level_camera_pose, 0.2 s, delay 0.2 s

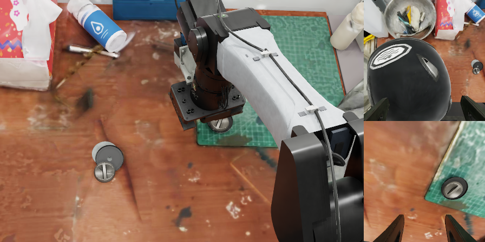R 114 725 358, 0 100 1, 93 -1 36, 54. L -294 498 257, -5 88 47, 100 2 7, 92. Camera 798, 10 89 43, 99 -11 0
R528681340500600501593499536054 L426625314495588547600502507092

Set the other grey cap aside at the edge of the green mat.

R513675332498600503593501536055
